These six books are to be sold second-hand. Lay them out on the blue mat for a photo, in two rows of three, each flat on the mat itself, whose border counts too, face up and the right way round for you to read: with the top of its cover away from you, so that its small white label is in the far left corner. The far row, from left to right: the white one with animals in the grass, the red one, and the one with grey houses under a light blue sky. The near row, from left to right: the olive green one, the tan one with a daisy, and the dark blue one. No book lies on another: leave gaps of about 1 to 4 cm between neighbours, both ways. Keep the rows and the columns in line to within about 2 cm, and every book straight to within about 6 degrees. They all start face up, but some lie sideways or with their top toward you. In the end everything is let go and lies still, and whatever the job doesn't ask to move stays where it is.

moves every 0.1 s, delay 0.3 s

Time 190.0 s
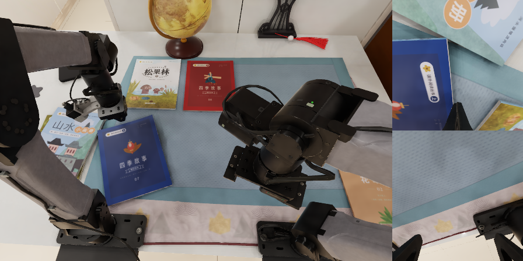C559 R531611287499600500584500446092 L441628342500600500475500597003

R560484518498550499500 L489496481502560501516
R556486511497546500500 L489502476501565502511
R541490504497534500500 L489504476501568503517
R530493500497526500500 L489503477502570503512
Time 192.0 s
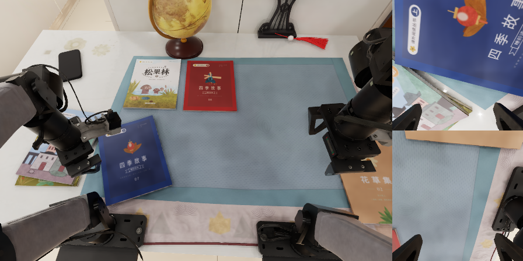C559 R563603299499600500503500400092 L428623309500600505551504414091

L494522503497507501500
L493520505500504502500
L493516506502503502500
L493513507502503502500
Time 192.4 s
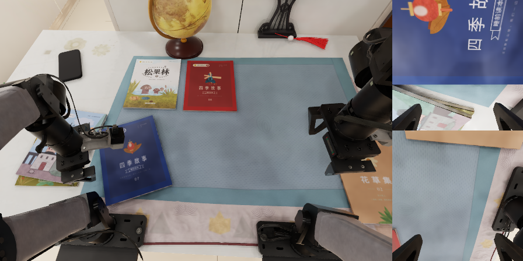C559 R563603299499600500503500400092 L428628306502600497532496405091

L493510507501502502500
L494508506501502502500
L495507505
L495507504
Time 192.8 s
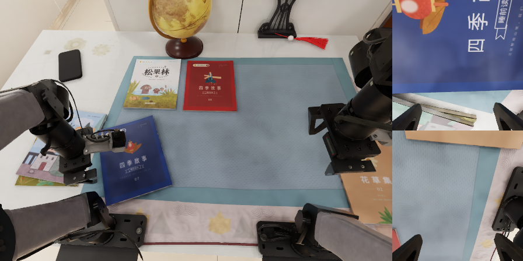C559 R563603299499600500503500400092 L427630306502600498530497405091

L495507504
L495506503
L496503502
L497501502
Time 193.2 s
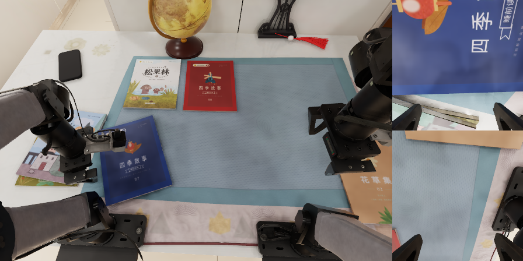C559 R563603299499600500503500400092 L427631307502600498530498405091

hold
hold
hold
hold
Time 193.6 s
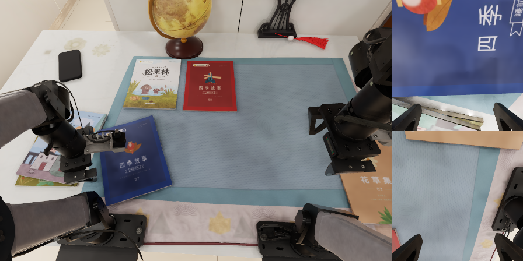C559 R564603299499600500503500400092 L426632308500600499529499404091

L501503499
L501506499
L501505499
L500503500
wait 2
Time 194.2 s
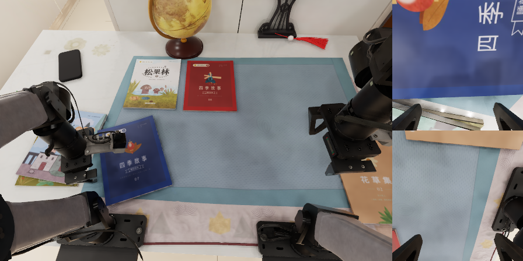C559 R564603299499600500503500400092 L426634307501600498529498404091

hold
L500500503
L501500505
L502500507
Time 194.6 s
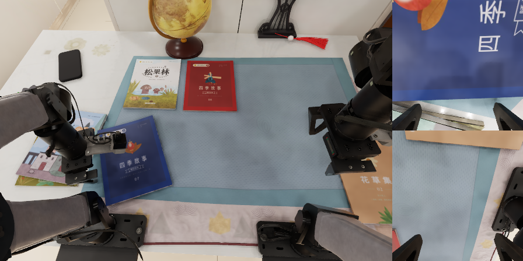C559 R564603299499600500503500400092 L426634307500600498529498404091

L503498509
L505497510
L507496511
L509495512
L511495513503500499500
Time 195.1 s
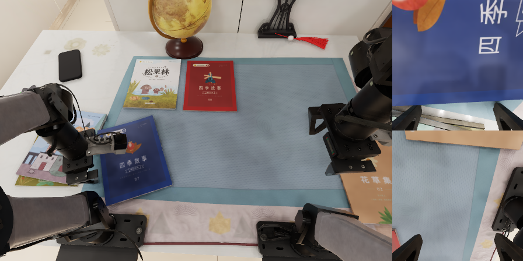C559 R564603299499600500503500400092 L426635307501600496528496404091

L514495515503500499500
L518496516503501498500
L522496518503501498500
L525495518503501497500
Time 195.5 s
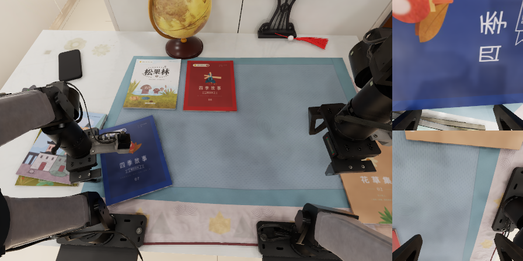C559 R564603299499600500503500400092 L428635308498600496526497404091

L528496518503502496500
L529496518503501496500
L530496517503501495500
L531497517503501495500
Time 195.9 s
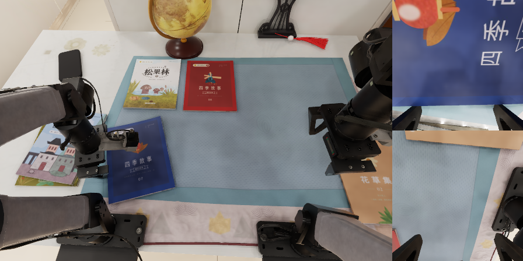C559 R564603299499600500503500400092 L433634311496600497521498402091

L532497517502501494500
L533497517502501494500
L533497516502501493500
L534497515502502493500
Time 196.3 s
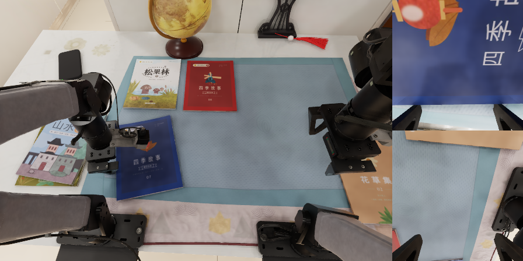C559 R564603299499600500503500400092 L439634314494600498517499401091

L535497515502502493500
L536497515502502493500
L536497515502502493500
L537497514501502493500
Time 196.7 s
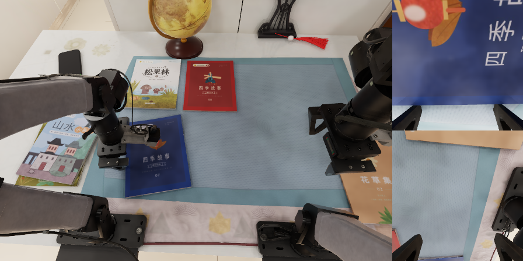C559 R564603299499600500503500400092 L446634317494600498512499401091

L538497514501502493500
L539497514501502493500
L540497513501503493500
L541497513501503493500
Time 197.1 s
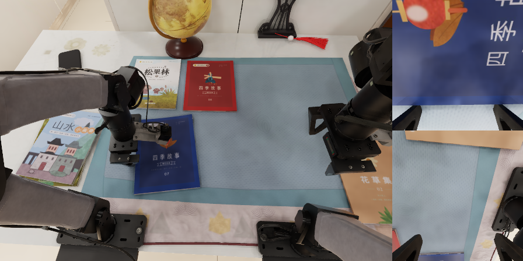C559 R564603299499600500503500400092 L453634320494600499506499400091

L543497512501504493500
L544497512501504493500
L546497511500504494500
L547497510500504494500
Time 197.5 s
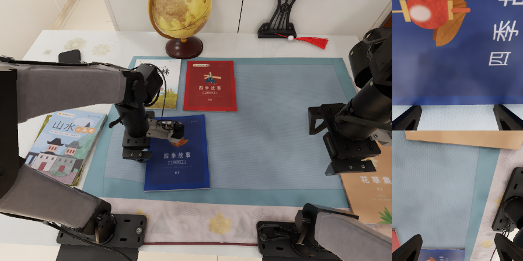C559 R564603299499600500503500400092 L461634322494600499500499400091

L548497509500504494500
L548497507500505494500
L548497506499505494500
L548497505499505494500
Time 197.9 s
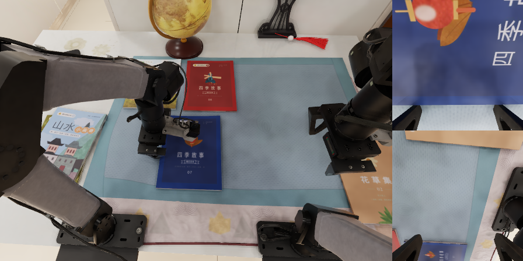C559 R564603299499600500503500400092 L472634325495600500492500400091

L549496504499505494500
L549497502499505494500
L549497500499506495500
L548497499498506495500
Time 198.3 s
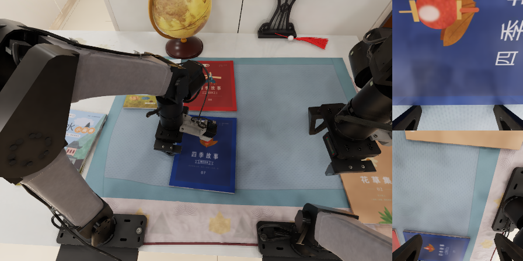C559 R564603299499600500503500400092 L483634326495600501483500401091

L548497498498506495500
L547497497498506496500
L546497495497506496500
L545497493497506496500
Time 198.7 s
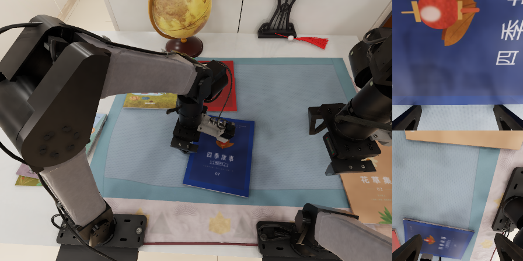C559 R564603299499600500503500400092 L495634327496600502474501404091

L533497493497503497500
L530497491497503497500
L528498491496503498500
L529498491496503498500
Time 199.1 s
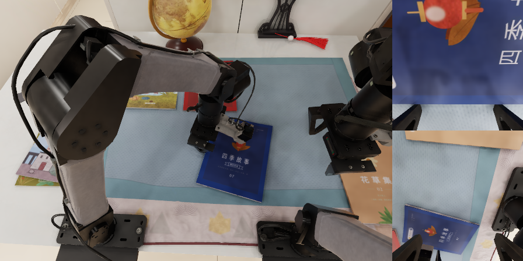C559 R564603299499600500503500400092 L506634327498600503466502406091

L525498491497502498500
L521498491497502498500
L520498491497501498500
L520498492497501498500
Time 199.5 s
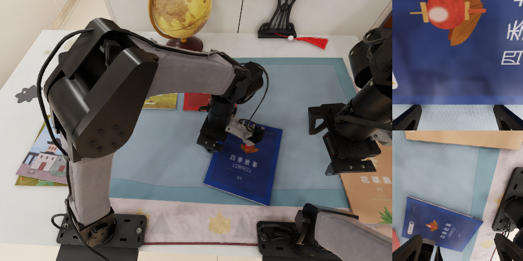C559 R564603299499600500503500400092 L512634327498600502462501408091

L520498491497502498500
L518498491497501498500
L518498491496501498500
L518498491496501498500
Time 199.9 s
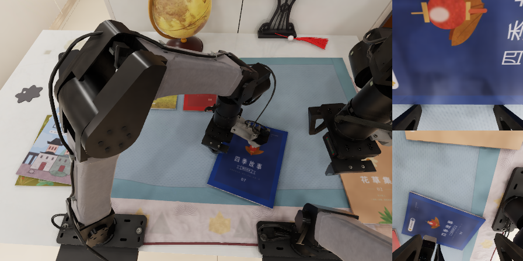C559 R564603299499600500503500400092 L515634326498600502459501409091

L517498492496501498500
L514498492497501498500
L512498492497500498500
L511498492497500498500
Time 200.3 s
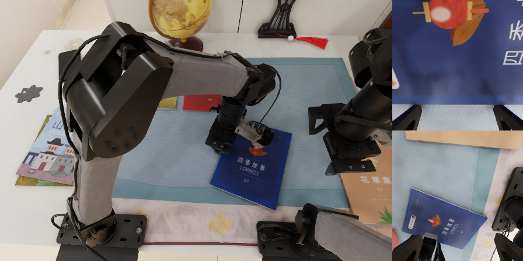C559 R564603299499600500503500400092 L517634326498600502458501409091

L511498492497500498500
L511498492497500498500
L509498493497500498500
L506499494497499498500
